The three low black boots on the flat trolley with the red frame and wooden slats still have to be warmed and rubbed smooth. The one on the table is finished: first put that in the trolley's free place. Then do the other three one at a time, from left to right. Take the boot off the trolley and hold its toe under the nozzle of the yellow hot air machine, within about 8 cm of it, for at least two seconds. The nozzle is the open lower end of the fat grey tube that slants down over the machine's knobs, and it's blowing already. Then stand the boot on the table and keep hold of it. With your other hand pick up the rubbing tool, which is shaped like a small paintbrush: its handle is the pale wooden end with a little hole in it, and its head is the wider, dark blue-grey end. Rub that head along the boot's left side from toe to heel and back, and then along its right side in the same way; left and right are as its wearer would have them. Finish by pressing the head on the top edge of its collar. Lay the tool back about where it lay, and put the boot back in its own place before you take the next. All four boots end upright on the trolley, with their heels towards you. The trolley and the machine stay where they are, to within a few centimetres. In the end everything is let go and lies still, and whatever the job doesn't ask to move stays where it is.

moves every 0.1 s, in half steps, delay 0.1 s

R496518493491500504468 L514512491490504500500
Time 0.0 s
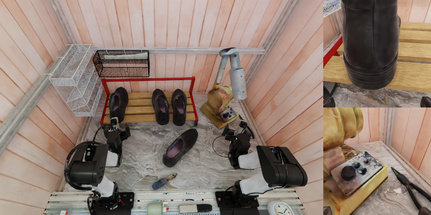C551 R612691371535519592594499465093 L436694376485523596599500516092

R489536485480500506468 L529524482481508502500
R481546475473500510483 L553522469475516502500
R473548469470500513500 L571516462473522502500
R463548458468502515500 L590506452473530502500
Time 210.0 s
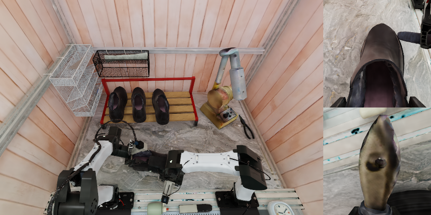C551 R513703299502600501405502532033 L481691324585553500502498400067

R544502504491510494490 L498518493502504507490
R534504488489506495490 L498518493502504507490
R525502473486502497490 L498518493502504507490
R522498468486502497490 L498518493502504507490
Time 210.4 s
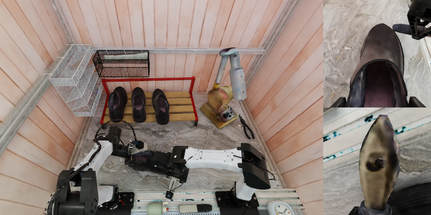C551 R518704301505600497407506537033 L481691324585553500502498400067

R518496467488502499490 L498518493502504507490
R518496467490502500490 L498518493502504507490
R518496469490502498490 L498518493502504507490
R519496474495502497490 L499518494502504507490
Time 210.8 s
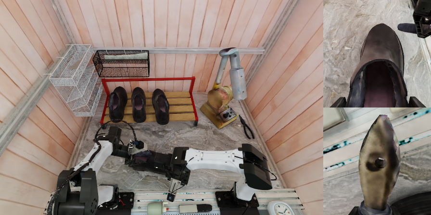C551 R519704298506600492407508536033 L481691324585553500502498400067

R520498476497500497490 L499518494502504507490
R524498479 L498518493502504507490
R520498484 L497518495502504507490
R517498490 L497520495502504507490
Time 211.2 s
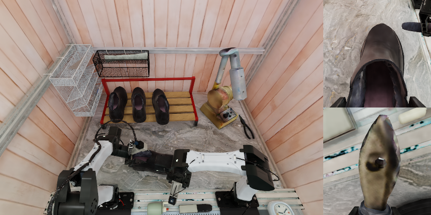C551 R521703295506599491406509534033 L481691324585553500502498400067

R512498493 L498518493502504507490
R512500493 L498520493502504507490
R512500493 L498518493502504507490
R512500493 L498518493502504507490
R510498494 L498518493502504507490
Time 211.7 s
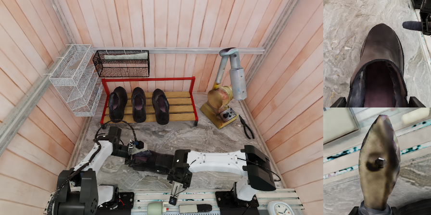C551 R522703294507599491407510535033 L481691324585553500502498400067

R505498495 L498518493502504507490
R503500497 L498518493502504507490
L498520493502504507490
L498518493502504507490
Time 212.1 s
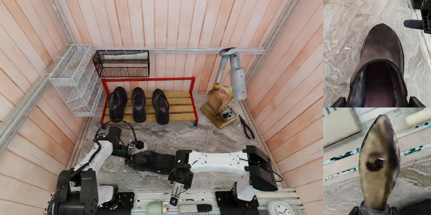C551 R522703294507599490407510535033 L481691324585553500502498400067

L499518494502504507490
L499520494502504507490
R486492515511492497490 L498518493502504507490
R472482532524484495490 L497518495502504507490
R448460547536478496490 L498518493502504507490
R433448556541472500490 L498518493502504507490
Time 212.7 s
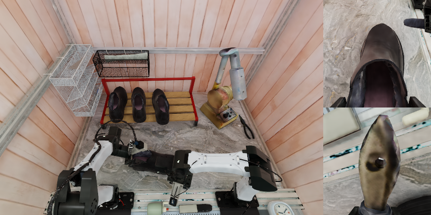C551 R520701295507600495406508533033 L481691324585553500502498400067

R426438560545468501490 L498520493502504507490
R423432564549466502490 L498520493502504507490
R418432567551464502490 L498518493502504507490
R416434568551462502490 L498518493502504507490
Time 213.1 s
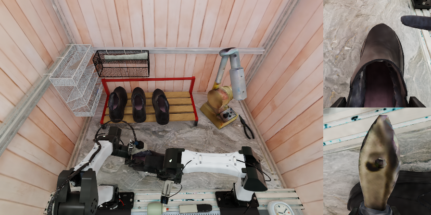C551 R507690301500599514402497521033 L481691324585553500502498400067

R415444570547466501490 L498518493502504507490
R413452572545468503490 L498520493502504507490
R418472569537474501490 L498518493502504507490
R421488565533478502490 L498518493502504507490
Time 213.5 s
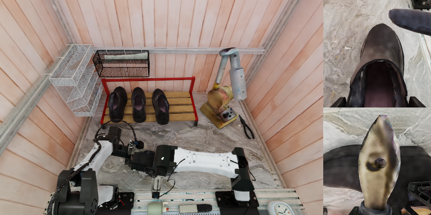C551 R493680309492595532401490504033 L481691324585553500502498400067

R435512554525486500490 L498518493502504507490
R446528545519490498490 L498520493502504507490
R460530531512496503490 L498518493502504507490
R466522523508498510490 L499518494502504507490
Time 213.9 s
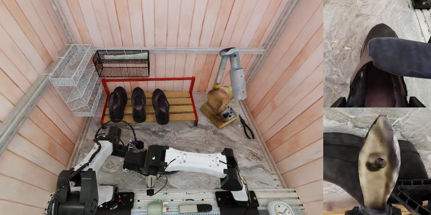C551 R486682312491593537400492496033 L481691324585553500502498400067

R480532514503500503490 L499520494502504507490
R496548507498498493490 L498520493502504507490
R503542503494498490490 L497518495502504507490
R511546498493498488490 L498518493502504507490
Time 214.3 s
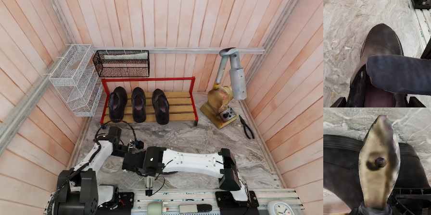C551 R485685313490592537400491496033 L481691324585553500502498400067

R513544497493498488490 L498518493502504507490
R514544495493498488490 L498518493502504507490
R514540495493500486490 L498518493502504507490
R515538496493500486490 L498518493502504507490
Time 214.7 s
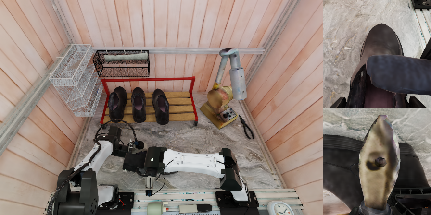C551 R485685313489592538401490495033 L481691324585553500502498400067

R515538496493500486490 L498518493502504507490
R515538497493500486490 L498518493502504507490
R515538496493500486490 L498518493502504507490
R515538497493500486490 L498518493502504507490
R515538496493500486490 L498518493502504507490
R515538496493498486490 L498518493502504507490
R514538495493498486490 L498518493502504507490
R514538495493498486490 L498518493502504507490
R516514494497502489490 L498518493502504507490
R518492494499504494490 L498518493502504507490
R522474470497520503490 L498518493502504507490
R526458451494536515490 L498518493502504507490
R519454445491560531490 L498518493502504507490
R507446454489578547490 L498518493502504507490
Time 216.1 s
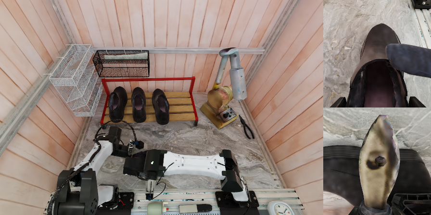C551 R488685307494594534400491505033 L481691324585553500502498400067

R501454469487590552490 L498518493502504507490
R499468479486596550490 L498518493502504507490
R496482483484598548490 L503492497502502499490
R494488482482598547490 L508466502502500490490
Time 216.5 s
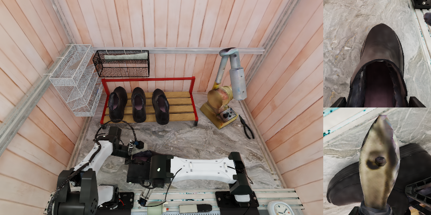C551 R491682300492595531413478544033 L481691324585553500502498400067

R496492485483600545490 L510446509503500486490
R491490487482600547490 L513428515504502483490
R488492489482600547490 L513418532506502483490
R488494491481600547490 L513414546506502483490
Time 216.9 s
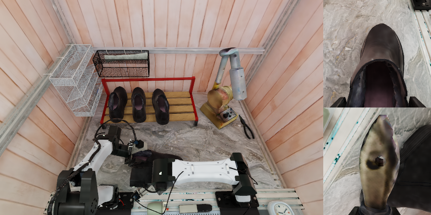C551 R495685297494596526446475580033 L481689325585553500502497400067

R488496491481602545490 L513424559506500485490
R487496493481602545490 L510432568503500488490
R489496495480602542490 L509442574502500490490
R490498498480602542490 L508446578502500492490
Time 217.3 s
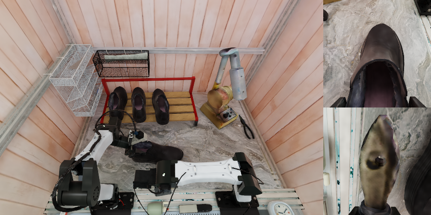C551 R499689294495598521492479597033 L481683335585552500502498400067

R489496502480602540490 L506454569504500493490
R489498503478602538490 L504460561503500495490
R486500509479602536490 L502468544505500497490
R485502513477602534490 L502472533504500499490
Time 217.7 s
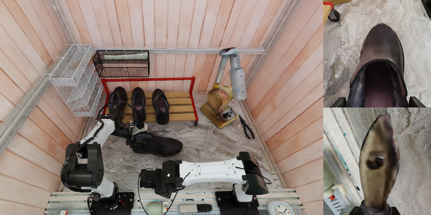C551 R503693292495599513540490591033 L481682346585552500502497400067

R482502516478602532490 L502474519504500501490
R477502517478602532490 L501476513
R474504521476602529490 L501474506
R472506522477600527490 L501474506
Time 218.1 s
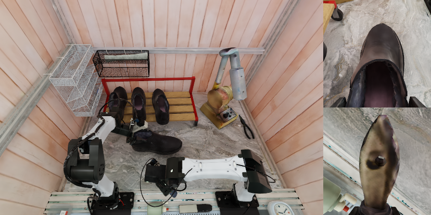C551 R507697293494600505579501562033 L481683349585552500502496400067

R469506525476600523490 L501472506
R467506527476600521490 L501472506
R464506528477600519490 L502472507
R466510529476600515490 L502472507
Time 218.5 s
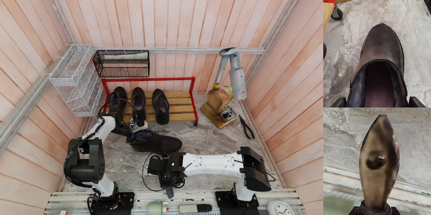C551 R508701295492600496598509517033 L481683349585553500502496400067

R465514526475598508490 L503474505
R463518524474598506490 L502480500
R464522520477590501490 L502488499
R464522520478584499490 L503490497
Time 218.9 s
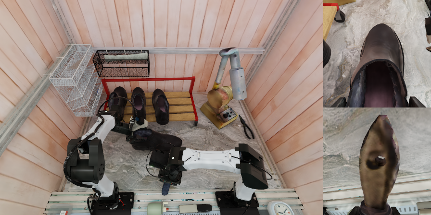C551 R507704297488598487595507468033 L481681350585553500502498400067

R458524523483568502490 L502490499
R448524529490556508490 L502490499
R450532527497534512490 L502494500
R457540525503518511490
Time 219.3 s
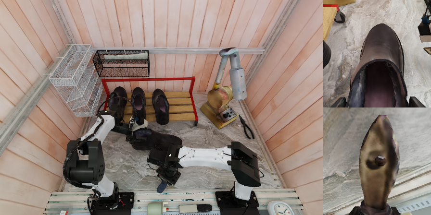C551 R505708298487597481580499439033 L481680349585553501502498400067

R470546522506508510490
R479548520507506506490
R481538518507504506490
R483528519505504503490
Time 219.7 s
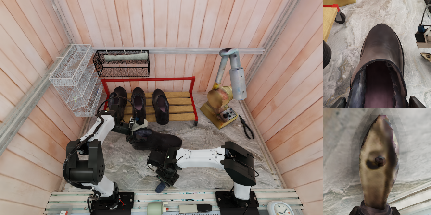C551 R504715298487597481577498436033 L481679349585553501502498400067

R481518518507502506490
R481512518507502506490
R481510518507502506490
R481510518507502506490
R481510518507502506490
R481510518507502506490
R484510517505502505490
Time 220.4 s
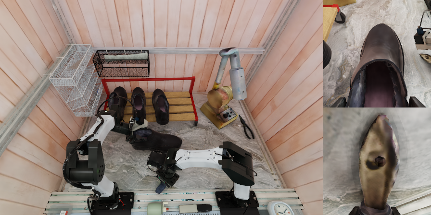C551 R504717298487597481576497435033 L481679349585553501502498400067

R484508515505500505490
R487506513505500505490
R489500510
R495498505
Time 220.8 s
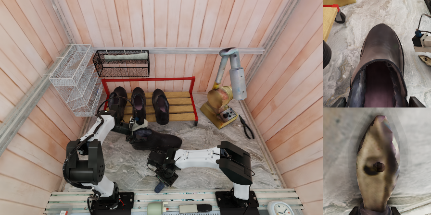C551 R502718300485597482575500434033 L481679349585553501502498400067

hold
R504496499
R507496498
R507496498
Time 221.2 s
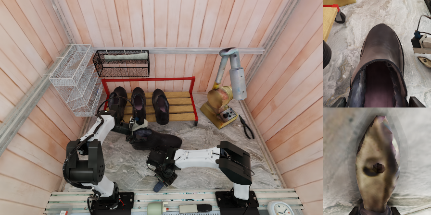C551 R501718300484597483575501434033 L481679349585553501502498400067

R504496499
R504496499
R504496499
R502496499
R502496499
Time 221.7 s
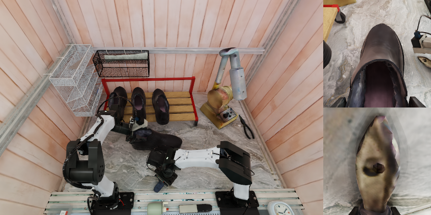C551 R502718300484597483576501435033 L481679349585553501502498400067

hold
R498496500
R498496500
R498496501
R498496501
R498496501500500500528
R498496500500500500528
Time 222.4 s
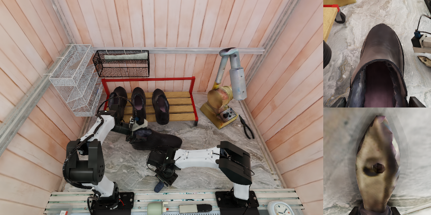C551 R502718300485597483576500435034 L481679349585553501502498400067

R498496501500500502525
R496496501
R496496501
R496496501
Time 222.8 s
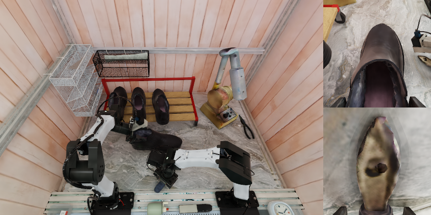C551 R503718300485597483576500435060 L481679349585553501502498400067

R514474495499500494500
R531450489495500486500
R535420490497496489500 L505490514500492502490
R535404490499490494500 L511480529501482504490
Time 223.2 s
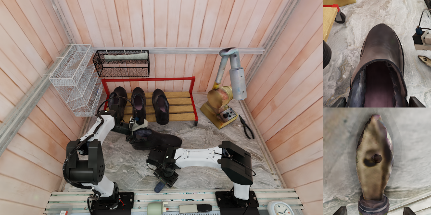C551 R503714300487598482576498435060 L481679349585553501503498400067

R555416484503482497500 L523456541504470507490
R575434479503474497500 L531436549510462511490
R603456473504470491500 L538414548516452512490
R621472469503468486500 L537408552516444512490
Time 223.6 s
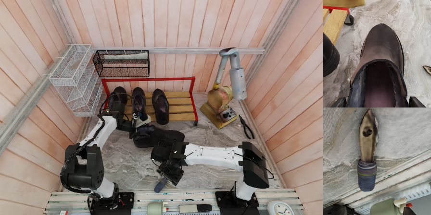C551 R509699298484597483581503441060 L486674353584554509513496401067

R627480469502468484500 L537404558516432510490
R623480468502468484500 L536402564517422508490
R607482472501472488500 L535396568522414503490
R594484477502476490500 L534382572527410498490
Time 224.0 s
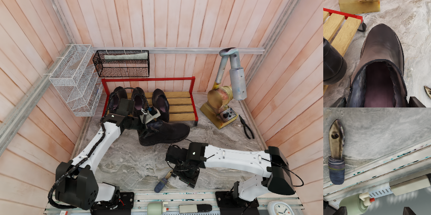C551 R525692294489598484589502454060 L496664353577559524533495406067

R572492484502482492500 L531376575530406495490
R552498488501486494500 L526370578533404490490
R532508493500492492500 L522374581536402488490
R522514495500496492500 L517380584536402486490
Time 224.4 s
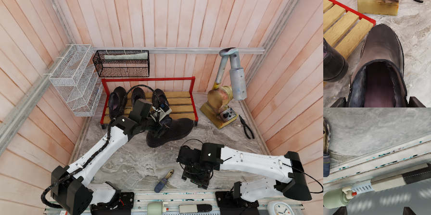C551 R534687292489598484592505461060 L506658352564564542558495419067

R517518498500498492500 L516392588532402487490
R515518497500498492500 L512406587529400489490
R513516497500498492500 L508416586527400490490
R511514498499498494500 L503418581527400490490
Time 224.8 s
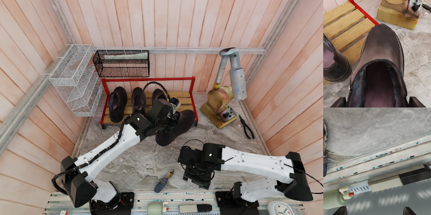C551 R535688291490598485593504462060 L516652355548566558579497439067

R509512498499500494500 L499418580532402487490
R506510499 L496420575538402487490
R504506499 L493430562544408488490
R502504499 L489436553548414489490
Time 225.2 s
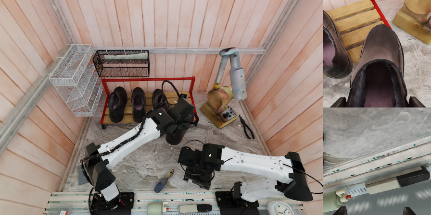C551 R536689291491598485593502463060 L525652359528569567594497465067

L482444541549424491490
L475446535551430494490
L473444535550442496490
L476442533550452498490
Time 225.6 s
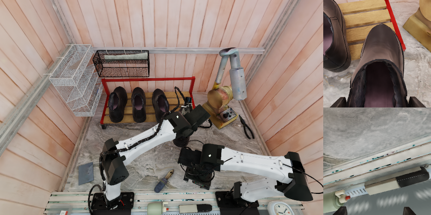C551 R537689291492598485593502463060 L530657359513567573599498484067

L468432538550460498490
L465422541550464498490
L461416544548466497490
L460416546548466499490
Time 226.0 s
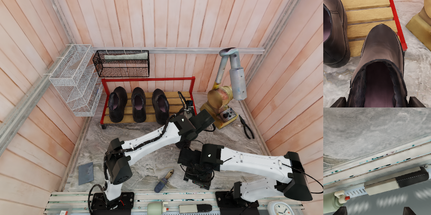C551 R537689291492598484593501463060 L532659357510567574599498489066

L463418544548468499490
L463418544548468499490
L463422543547470501490
L465426541543472500490
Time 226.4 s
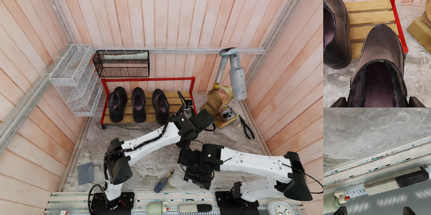C551 R537689291492598484593501463060 L531658358508565576600497492066

L465432535541474502490
L464440528534476504490
L463450524529478507490
L463458518525480508490
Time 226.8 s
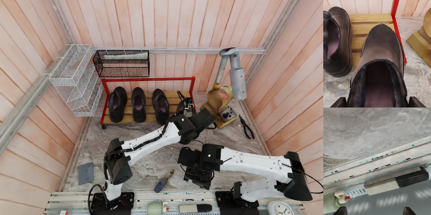C551 R537689291492598484593501463060 L531654361507558581600495495066

L466466514520482509490
L469472511517486508490
L473478508513488507490
L478482505509492504490
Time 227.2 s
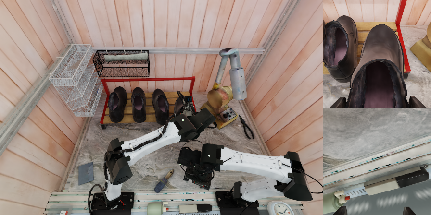C551 R537689291492598484593501462060 L529651363502553585600497500066

L483486504507494504490
L489492502503496503490
L493500502
L498508501
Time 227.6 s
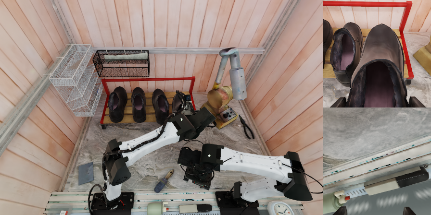C551 R537689291492598484593501462060 L527648363499549587600497503066

L500510500
L500510500
L500510500
L500510500
L500510500
L526510512496508499490
L550508524494516492490
L556516550493516494490
L555530577495514497490
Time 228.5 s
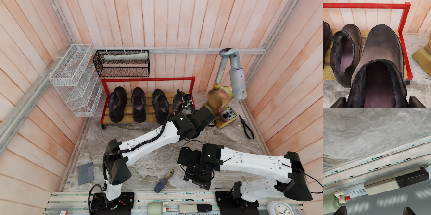C551 R537689291492598484593501462060 L529646364501549587600496501066

L543548593496508499490
L536556597496504501490
L533542568497506497490
L535530568500504492490
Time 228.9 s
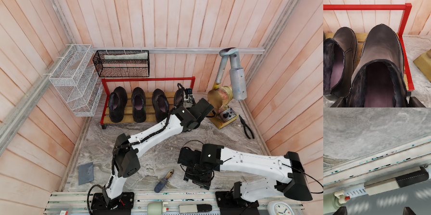C551 R537689291492598484593501462060 L531652377499550586600499502066

L536524572503504486490
L536516562505504487490
L534528574506502485490
L533538578506502485490
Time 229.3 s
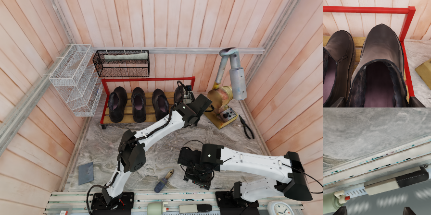C551 R537689291492598484593501462060 L532655386498549587600497505066

L534530564506504485490
L527540558501508488490
L518544552496514493490
L508544545493514496490
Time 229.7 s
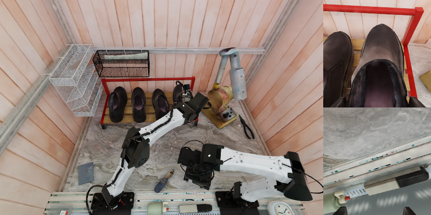C551 R537689291492598484593501462060 L532660394496549587600496507066

L495550540490514500490
L500558533491512502490
L512562528492512500490
L524562520492512498490
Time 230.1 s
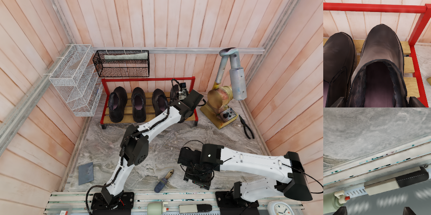C551 R537689291492598484593501462060 L527663399495551586600498506066

L531568518493514496490
L528574513490514500490
L524580510485514501490
L522568510487512501490
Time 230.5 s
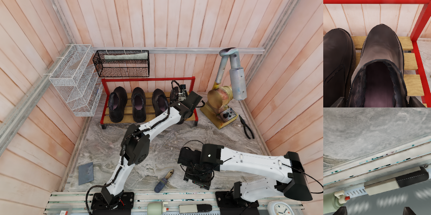C551 R537689291492598484593501462060 L528668399496553585600500505066

L519556509490510500490
L517544508492510498526
L515538508493508496526
L515538508492508498524
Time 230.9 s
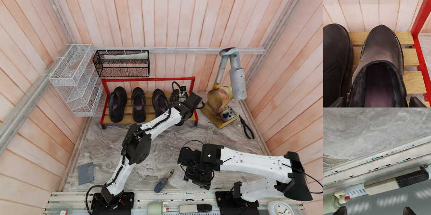C551 R537689291492598484593501462060 L529671400497554584600500504079

L510550500487510501500
L509554498485510504500
L509554496485510504500
L510554492485510504500
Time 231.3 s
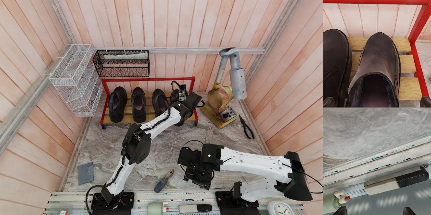C551 R537689291492598484593501462060 L529669402498552586600498504091

L504538484486508507500
L495520478485502511500
L489488469491498510500
L489458458496494507500
